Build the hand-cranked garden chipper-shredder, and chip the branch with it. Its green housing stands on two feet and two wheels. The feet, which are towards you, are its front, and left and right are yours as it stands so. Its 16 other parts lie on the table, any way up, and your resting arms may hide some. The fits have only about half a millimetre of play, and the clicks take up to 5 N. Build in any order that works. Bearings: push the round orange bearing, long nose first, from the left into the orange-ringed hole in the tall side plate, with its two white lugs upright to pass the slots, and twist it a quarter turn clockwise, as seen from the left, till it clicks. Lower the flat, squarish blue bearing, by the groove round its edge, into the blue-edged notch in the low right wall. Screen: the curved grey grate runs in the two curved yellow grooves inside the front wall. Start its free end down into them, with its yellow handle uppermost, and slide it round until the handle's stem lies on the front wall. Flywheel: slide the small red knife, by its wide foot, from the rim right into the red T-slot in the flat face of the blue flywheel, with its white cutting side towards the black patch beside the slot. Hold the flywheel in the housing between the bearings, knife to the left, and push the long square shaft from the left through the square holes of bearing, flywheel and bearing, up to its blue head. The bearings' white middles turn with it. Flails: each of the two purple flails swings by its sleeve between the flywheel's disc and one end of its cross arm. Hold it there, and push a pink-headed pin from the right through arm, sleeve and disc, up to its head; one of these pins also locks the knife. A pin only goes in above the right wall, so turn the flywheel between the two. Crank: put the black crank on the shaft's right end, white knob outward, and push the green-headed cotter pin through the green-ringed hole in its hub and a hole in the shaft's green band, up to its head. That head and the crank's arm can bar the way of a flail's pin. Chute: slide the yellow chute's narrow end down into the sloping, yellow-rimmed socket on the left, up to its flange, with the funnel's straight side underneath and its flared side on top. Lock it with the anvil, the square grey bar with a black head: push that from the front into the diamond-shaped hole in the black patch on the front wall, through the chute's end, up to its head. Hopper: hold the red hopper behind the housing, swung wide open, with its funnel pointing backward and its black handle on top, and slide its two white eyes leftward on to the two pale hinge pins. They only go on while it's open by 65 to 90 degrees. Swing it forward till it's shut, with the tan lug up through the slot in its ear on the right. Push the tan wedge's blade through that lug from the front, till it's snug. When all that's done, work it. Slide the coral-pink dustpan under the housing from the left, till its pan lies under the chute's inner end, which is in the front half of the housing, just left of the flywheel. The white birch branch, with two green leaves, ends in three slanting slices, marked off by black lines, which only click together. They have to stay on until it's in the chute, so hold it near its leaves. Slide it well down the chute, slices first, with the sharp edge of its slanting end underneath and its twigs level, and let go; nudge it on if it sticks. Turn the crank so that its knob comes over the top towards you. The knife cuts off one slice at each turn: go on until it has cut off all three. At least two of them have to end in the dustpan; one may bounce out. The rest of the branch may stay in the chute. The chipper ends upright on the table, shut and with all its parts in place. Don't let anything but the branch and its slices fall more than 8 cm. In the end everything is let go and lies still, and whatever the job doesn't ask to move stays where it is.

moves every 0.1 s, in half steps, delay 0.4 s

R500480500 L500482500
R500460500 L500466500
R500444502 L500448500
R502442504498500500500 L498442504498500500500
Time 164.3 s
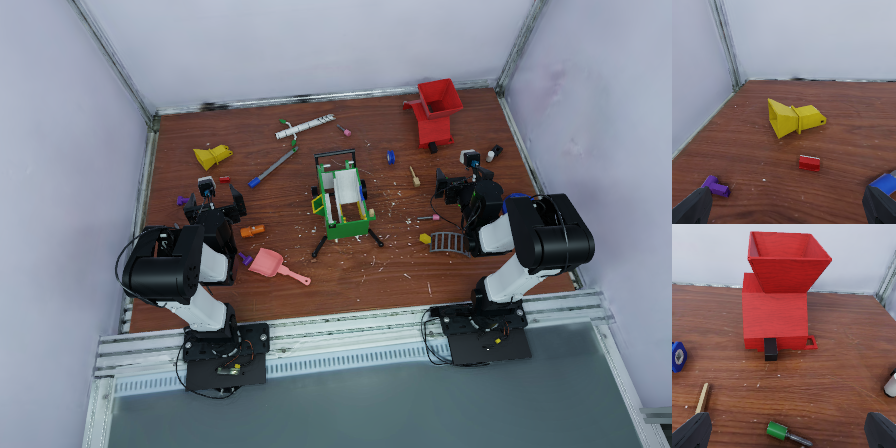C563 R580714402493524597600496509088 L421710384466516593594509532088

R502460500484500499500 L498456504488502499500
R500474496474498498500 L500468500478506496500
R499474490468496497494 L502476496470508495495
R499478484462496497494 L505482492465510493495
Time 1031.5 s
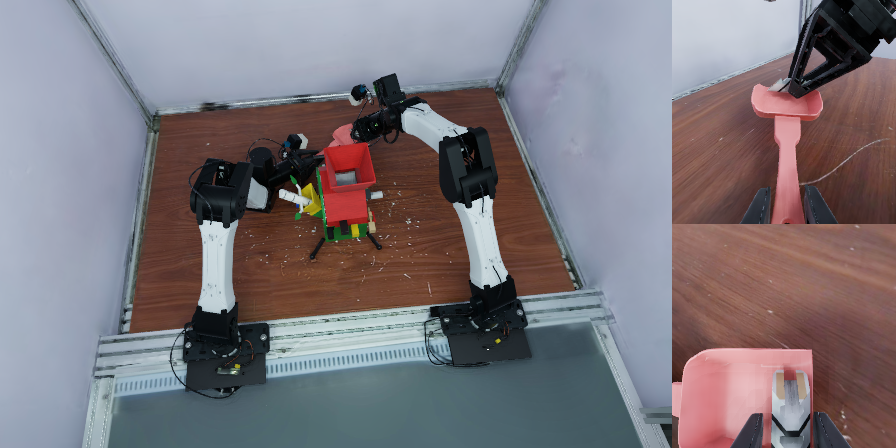C563 R515724440449578537578523559027 L490725424581511558558499419018

L500506500
L500506500
L500506500
R502504500 L500504500
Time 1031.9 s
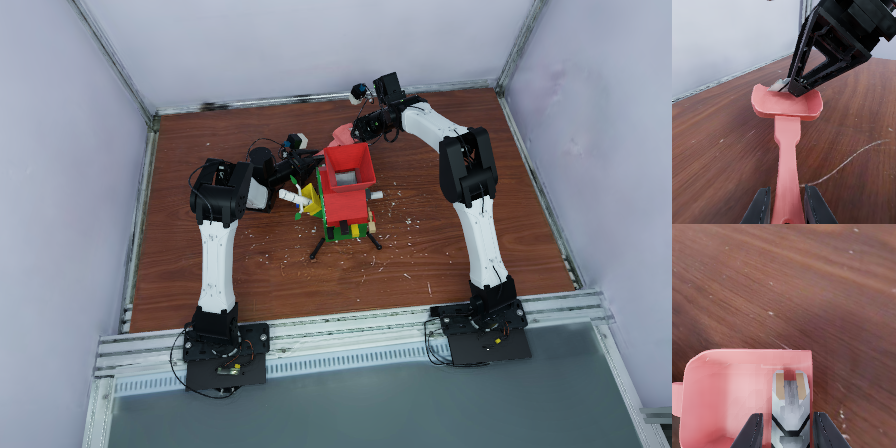C563 R515723440449577538578522559027 L490725424581511558558499419018

R502504500 L500506500
R502504500 L500504498
R502504500 L500504498
R502504500 L500504498
R502504500 L500504498
R504504500 L500504498
R504504500498502500495 L500504498
R504506500498500500495 L500504498
R504504500 L500504498
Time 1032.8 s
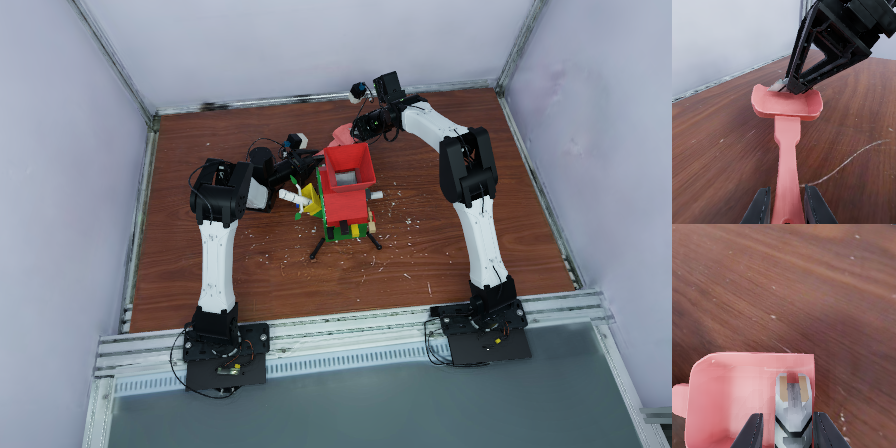C563 R515723440448577538577522560027 L490725424581511558558499419018

R502504498 L500504500
R500504498 L498504500
R498504498 L498504500
R498504498 L498504500
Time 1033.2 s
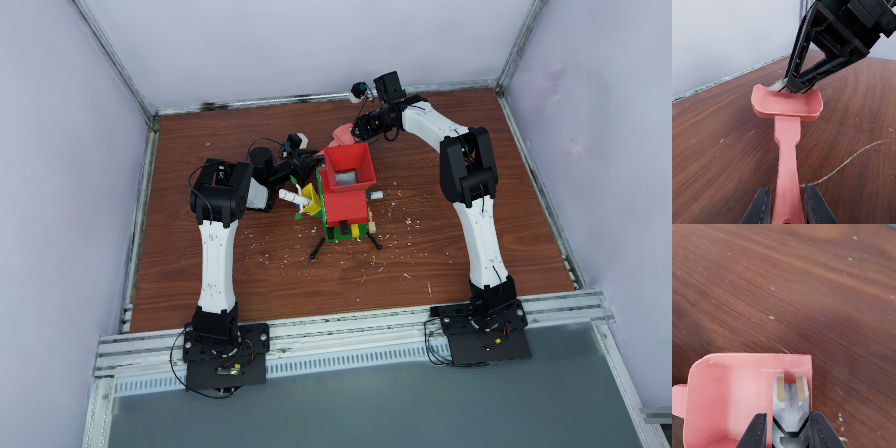C563 R515723441449577538577522559023 L490725424581511558558499419018

R498504498
R498504498
R500504498
R500504498
R500504498
R500504500500500498495
R500504500500500498495
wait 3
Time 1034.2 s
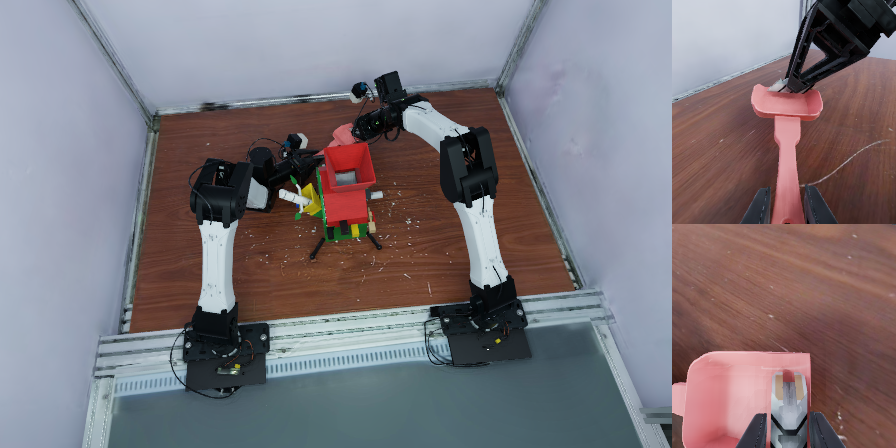C563 R515723441448577537577523559021 L490725424581511558558499419018

hold
hold
hold
hold
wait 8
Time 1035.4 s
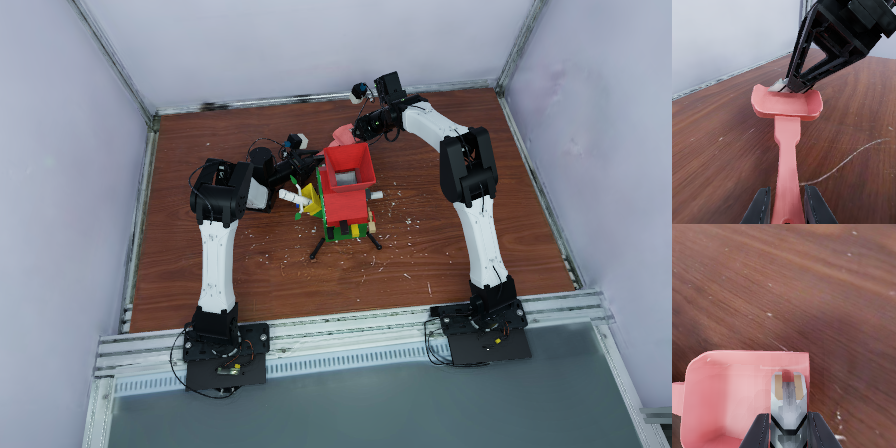C563 R516724441449577537577522559020 L490726424581512558558498419018

R500486500
R500476500
R500466500
R500460500
R498460496500506500500
R497458494498512500500
R505452486496526498500
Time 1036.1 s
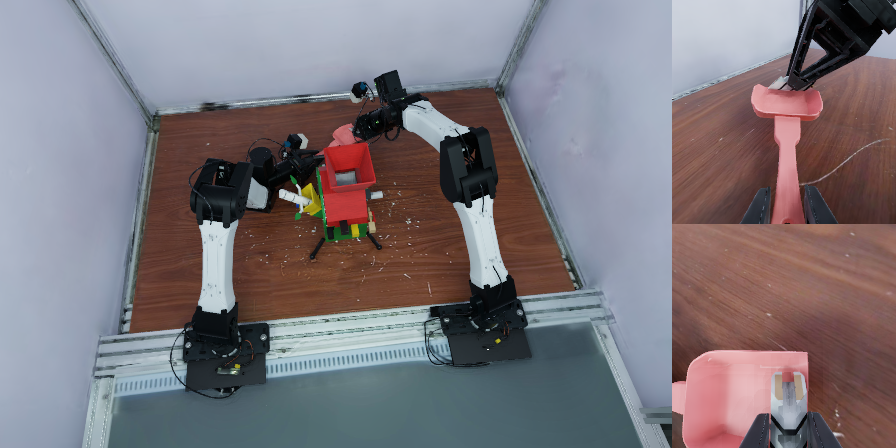C563 R516722441449578537578522559020 L490726424581512558558498419018

R512436483498540498500
R523424472498548498500 L486498497497500506490
R533412463500554498500 L472494495495498514490
R548414454502558498500 L451486490490496523490
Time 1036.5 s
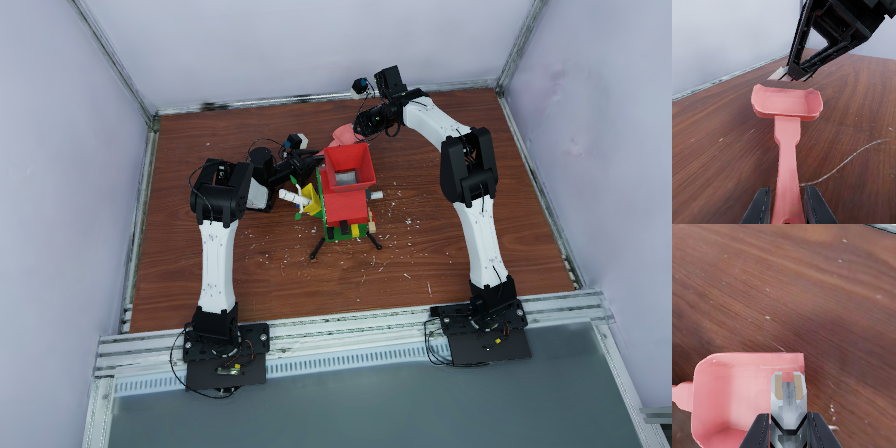C563 R517721441453580538581521555020 L490725424581511558558498419018

R561428449502562498500 L429470486489494533490
R570446442500562496500 L419448485491494537490
R572456440500562496500 L417448480490496539490
R554462457504548498500 L442476477487498531490
